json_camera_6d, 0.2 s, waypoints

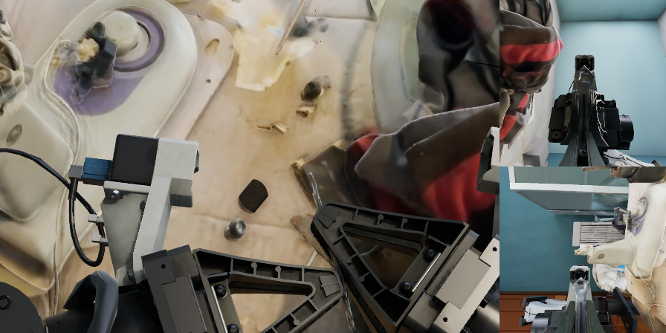R 47 33 650, -80 -56 22, 1 36 93, 12. L 37 67 637, 95 -27 14, 3 -37 -93, 9. Camera 808, 0 -37 -93
{"right": {"position": [0.047, 0.033, 0.650], "rotation": [0.599, -0.749, 0.284, 0.008, 0.360, 0.933], "gripper": 0.012}, "left": {"position": [0.037, 0.067, 0.637], "rotation": [-0.308, -0.887, 0.345, 0.032, -0.372, -0.928], "gripper": 0.009}}

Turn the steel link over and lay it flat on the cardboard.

{"right": {"position": [0.047, 0.033, 0.650], "rotation": [0.606, -0.743, 0.285, 0.002, 0.360, 0.933], "gripper": 0.000}, "left": {"position": [0.038, 0.068, 0.637], "rotation": [-0.318, -0.885, 0.340, 0.034, -0.369, -0.929], "gripper": 0.004}}
